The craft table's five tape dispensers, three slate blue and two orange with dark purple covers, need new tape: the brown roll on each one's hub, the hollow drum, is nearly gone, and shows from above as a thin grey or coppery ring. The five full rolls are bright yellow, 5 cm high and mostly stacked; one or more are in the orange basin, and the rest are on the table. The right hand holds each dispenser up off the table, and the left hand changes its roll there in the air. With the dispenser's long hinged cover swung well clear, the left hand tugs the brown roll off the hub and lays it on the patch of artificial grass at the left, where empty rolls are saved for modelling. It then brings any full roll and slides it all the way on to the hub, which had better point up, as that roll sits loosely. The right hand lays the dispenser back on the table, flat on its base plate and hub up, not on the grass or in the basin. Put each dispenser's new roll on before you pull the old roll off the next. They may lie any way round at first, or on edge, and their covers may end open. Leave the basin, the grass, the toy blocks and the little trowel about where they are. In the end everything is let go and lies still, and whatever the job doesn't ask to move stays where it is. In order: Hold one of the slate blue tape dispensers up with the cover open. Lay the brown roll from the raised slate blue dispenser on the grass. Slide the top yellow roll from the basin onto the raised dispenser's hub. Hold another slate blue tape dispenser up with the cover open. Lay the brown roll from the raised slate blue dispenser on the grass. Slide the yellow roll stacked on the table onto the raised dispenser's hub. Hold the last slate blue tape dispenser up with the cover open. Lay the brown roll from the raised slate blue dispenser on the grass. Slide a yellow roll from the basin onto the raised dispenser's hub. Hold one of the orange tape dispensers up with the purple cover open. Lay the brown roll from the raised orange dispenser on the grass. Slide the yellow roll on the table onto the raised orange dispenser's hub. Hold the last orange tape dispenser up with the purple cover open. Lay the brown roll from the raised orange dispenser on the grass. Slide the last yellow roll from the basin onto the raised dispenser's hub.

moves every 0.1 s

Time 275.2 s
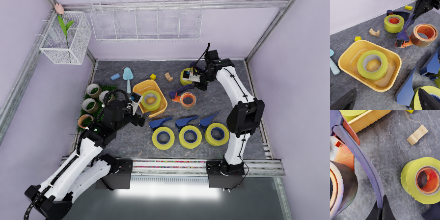C568 R534685362455588514514492599003 L471665322549558565581499441091

R497466494510508497497 L542510510505505498500
R497470499509506500497 L541509510506504497500
R499479503507504502497 L541506511507504497500
R501487503505503502497 L528503510506501497500
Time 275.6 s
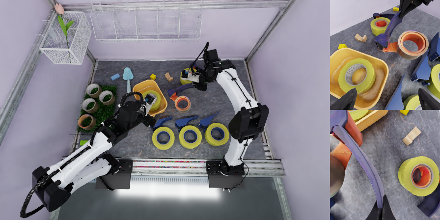C568 R533680360459589520518486597003 L484669322555556562575500434091

R500487502504502502498 L529502510506502497500
R500486501504501502497 L532502510506503496500
R500486501504501502498 L539505508505505497500
R500487501504500502498 L530502508505503497500
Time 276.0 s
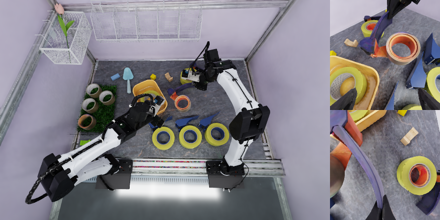C568 R533678361459588523519484597003 L494673322559555559570501429091

R500492501 L526496509506502496500
L524490510507501495500
R499503500 L525490510506502496500
R499504500 L523491509505501496500
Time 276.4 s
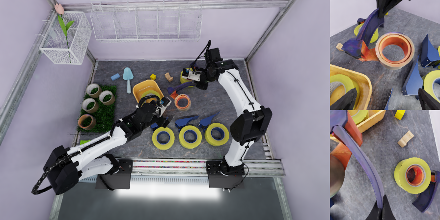C568 R533676361458587525519482596003 L501674323562553558568501426091

R499504499 L519491509505501496500
R499504500 L516491507505501497500
R499503500 L514493507504500497500
R498502500 L514492506504500498500
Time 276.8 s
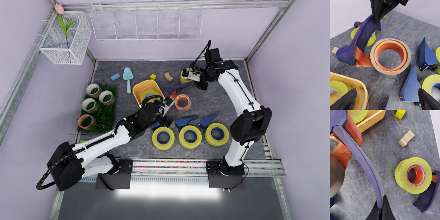C568 R533676361458588524519482597003 L505674323564551557566501425091

R498502500 L514493506504500498500
R499502500 L513494506504501498500
L510494506503500498500
L507494506503500498500
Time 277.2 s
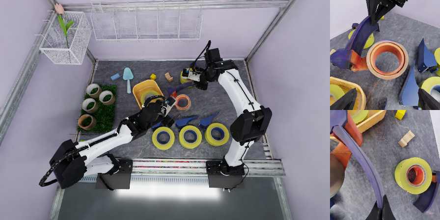C568 R533676361458587524519482597003 L507675324565551557566502424091

R499502500 L506492505503499498500
R499502500 L505493505503500498500
L505493505503500498500
L505494505503499498500
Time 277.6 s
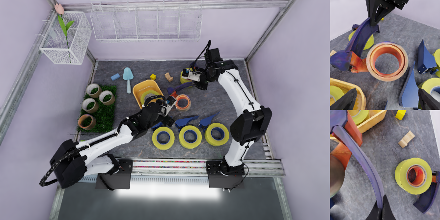C568 R533676361458587524519483597003 L508674324565549558565501424091

L504495504
L502496503
L501498502
hold
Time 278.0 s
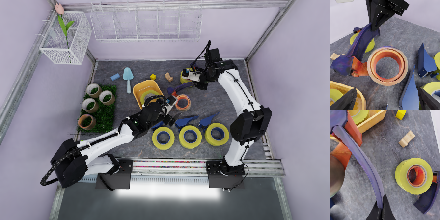C568 R533677361458587524519483597003 L509673325566547559566502425091

hold
hold
hold
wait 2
L501508501
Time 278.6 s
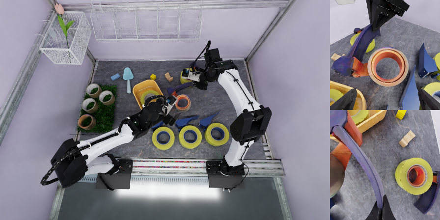C568 R533677361458587524519483597003 L509673325565547559566502425091

L504514502498500499500
L510519509
L516520515
L513513512
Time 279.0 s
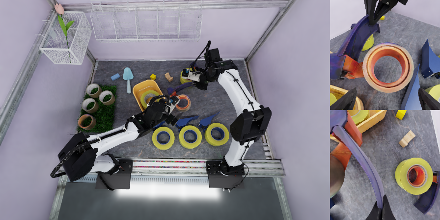C568 R533677361458587524519483597003 L512680328564550558566502425091

L514504514
L514498514502500496500
L515500515502500497500
L509503510
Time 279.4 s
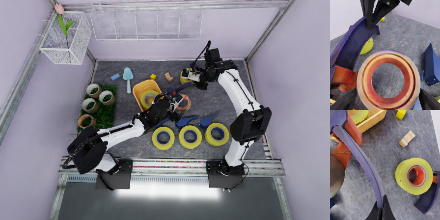C568 R533677361458587524519483597003 L516681332565548559566502425091

L507503508
L507501507
L508501508
L507503507
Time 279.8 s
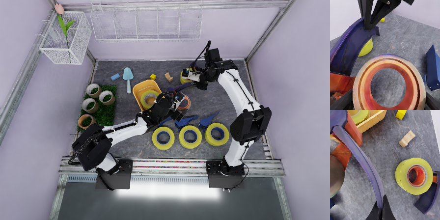C568 R533677361458587524519483597003 L519682334565548559567502425091

L506504506
L506504506
L505503506
L504501505
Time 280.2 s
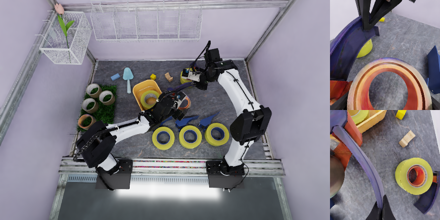C568 R533677361458587524519483597003 L521684336565548559567502425091

L502500503
hold
hold
hold
hold
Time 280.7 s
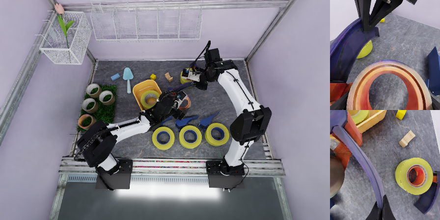C568 R533677361458587524519483597003 L521683336565547559567502425091

L500501501499500499460
L500501500499500499460
L500501500499500499460
L500501500499500500460
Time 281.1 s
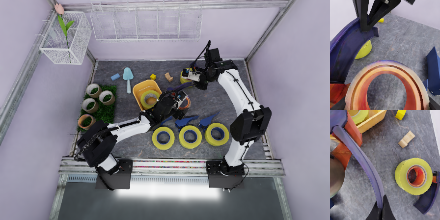C568 R533677361458587524519483597003 L521683336566547559566502425085

L500501500499500500460
L501497500
L502493501
L501481500
L500470498
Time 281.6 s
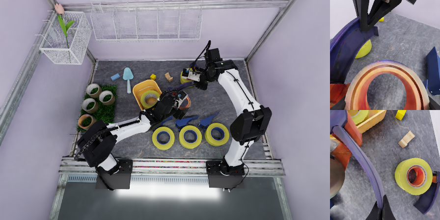C568 R533677361457587524519483597003 L522683336565549558566501425085

L499458497
L497448495502501498490
L497438494504501497490
R503501502502500497498 L498429495506501494490
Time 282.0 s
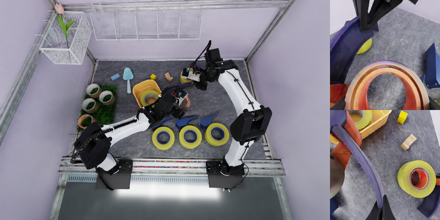C568 R531676360453586521520487597003 L520681334561557555567501425085

R505502504503500495498 L501432498508501492490
R507503505503501494498 L503435502510500490490
R510503507504502494498 L505437503511500489490
R503499503 L502457501508500492490
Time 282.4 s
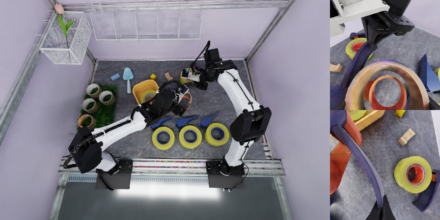C568 R534677361460588525519481596003 L521668335565550557566500425085

R497498499499500503498 L498479499504500496490
R495498497498500504498 L497489498
R495498496498500504498 L497489498
R495498496498500504498 L498491498
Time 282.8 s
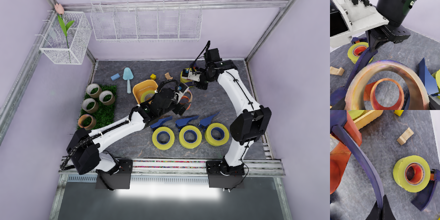C568 R534677362461588526519481596003 L521664335566548558566500425085

R495498496498499504498 L498496499
R496499497498500503498
R497499497 L499504500
R499500498 L500505499
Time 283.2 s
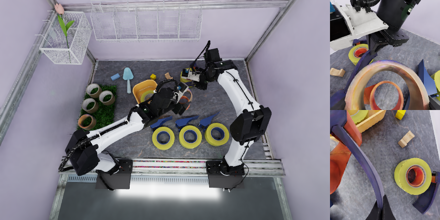C568 R533677361458587525519482597003 L521663335566547559566500425085

L500504499
L500503500
hold
hold
L485502499499494501490
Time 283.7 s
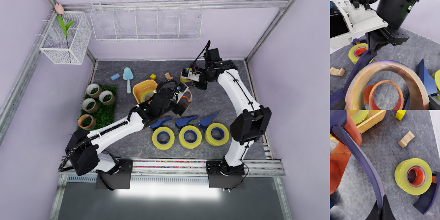C568 R533677361458587524519482597003 L520664335566547559566501425085

L469501498498488500490
L461500497497484500490
L457497498497481499490
L453500500496479499490
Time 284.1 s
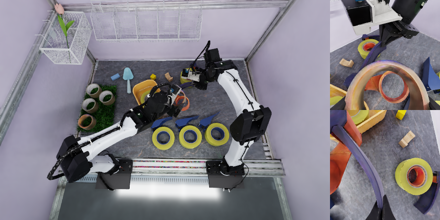C568 R533677361458587524519483597003 L511662333559547566574500433085

L453507501495479500490
L450511500494478501490
L449511500493478501490
L451511499494479501490
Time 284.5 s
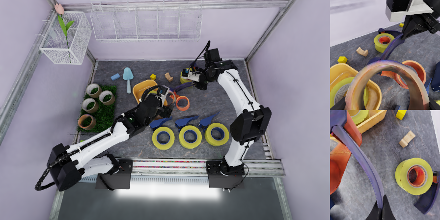C568 R533677361458587524519483597003 L498663333546548574586498448085

L450511499494478500490
L449513498494477501490
L451514498494478501490
L449515497494478501490
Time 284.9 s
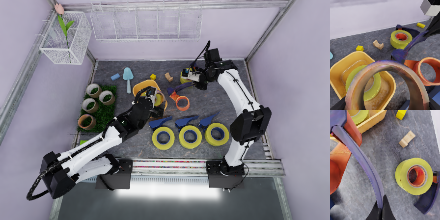C568 R533677361458588524519483597003 L484665333532550580594495465085

L447515497494478501490
L449515496494479501490
L449515496494478501490
L448517494493478501490
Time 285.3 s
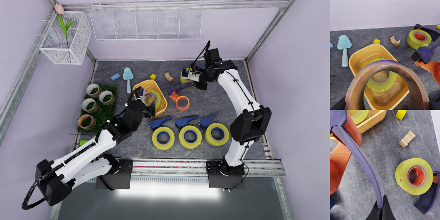C568 R533677361458588524519483597003 L471667333517553583598493484085

L450517494493479502490
L449518493493478502490
L448518493493478502490
L450519492494479502490
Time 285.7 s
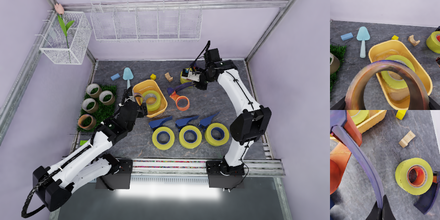C568 R533677361458588524519483597003 L457670333501556583600492503085

L448519491494479502490
L449519491494479502490
L451518491494479502490
L451518491494479502490
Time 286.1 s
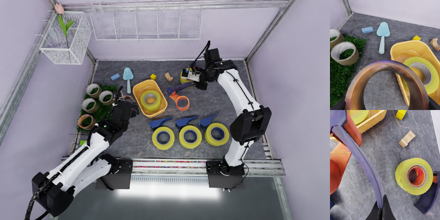C568 R533677361458588524519483597003 L443674332486558580597492523085

L450519490493479501490
L451519489493479501490
L451519489493480501490
L452520488493480501490
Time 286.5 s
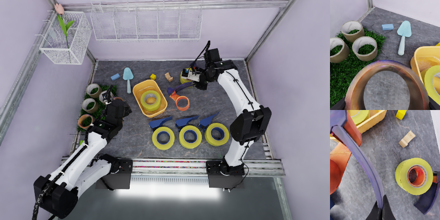C568 R533677361458588524519483597003 L428678332471561574591493542085

L454520488494481502490
L455521488493481501490
L455523489493481501490
L455522491494481501490
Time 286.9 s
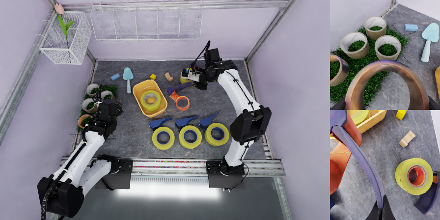C568 R533677361458588524519483597003 L414683330458564564581495559085

L458526491494481501490
L460527492495482500490
L460528492495482500490
L471535493496487500490
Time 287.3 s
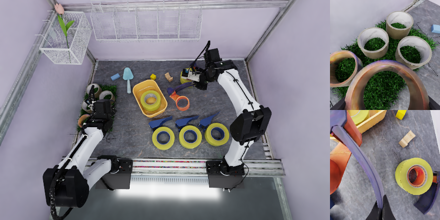C568 R533677361458588524519483597003 L401691328448567553569498572085

L484542495498492501490
L493547497498495501490
L494534499500496501490
L494523503502496501490
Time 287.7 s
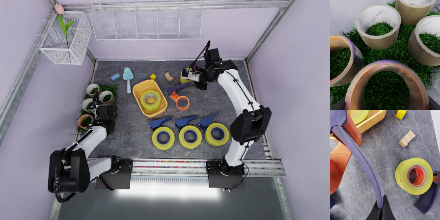C568 R533677361458588524519483597003 L400705327446569549567500574085

L494517504504496501490
L494514501502496501490
L495511497499497501490
L495504497499497501490
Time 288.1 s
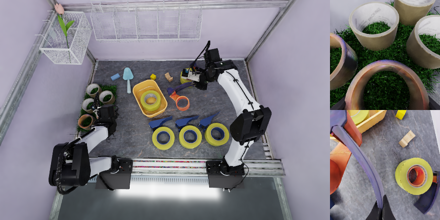C568 R533677361458588524519483597003 L400707329446567551567497574085

L495505495498497501490
L495506494497497501490
L495507493496497501490
L496507493496497501514
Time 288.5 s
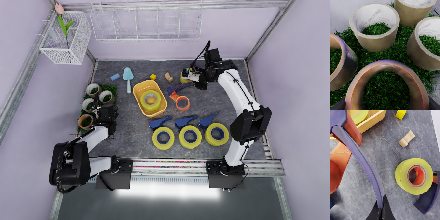C568 R533677361458588524519483597003 L399707329446567551567497575085

L497505494497497501507
L498503495498498500507
L499503496
L500502497
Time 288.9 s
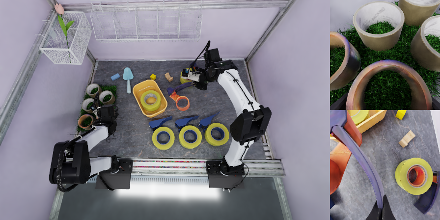C568 R533677361458588524519483597003 L398708328444567549565498576091

L500502498
L509483491
L517464485
L522445482
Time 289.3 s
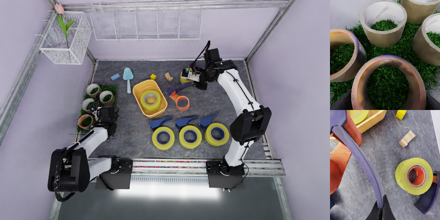C568 R533677361458588524519483597003 L401703325444567549565499576091

L523435484
L513458485
L505483484495498501500
L500501487493498501500
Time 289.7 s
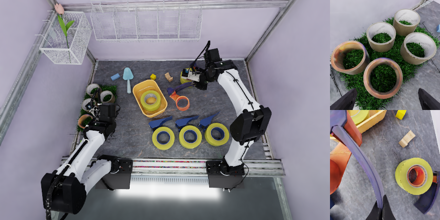C568 R533677361458588524519483597003 L405690322444566550564497576091

L501501493496500501500
L503497499
L503495502
L502495503
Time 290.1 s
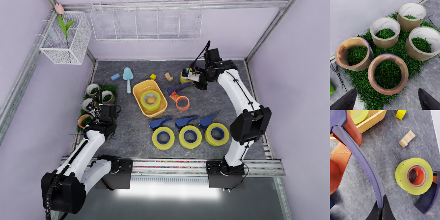C568 R533677361458588524519483597003 L405691320443568547564501577091

L501494504
L501494504
L501495503
L501497502
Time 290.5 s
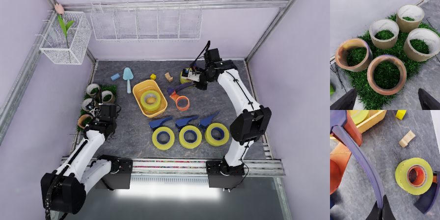C568 R533677361458588524519483597003 L405690321444567548565500576091

L501498501
hold
hold
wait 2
L509496508498508500460
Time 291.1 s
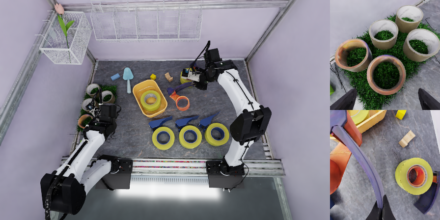C568 R533677361458588524519483597003 L405690321444567548565500576082

L518492515495516500460
L526491521493522500472
L530494522491526499494
L532502520488528499500
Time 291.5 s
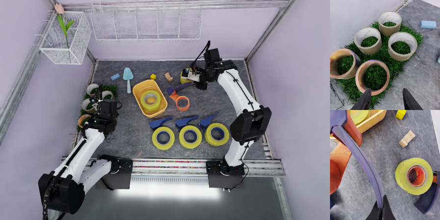C568 R533677361458588524519483597003 L412684327452567556577502563046

L533505520487530499500
L535506520487531499500
L536506521487531499500
L537506521488531499500
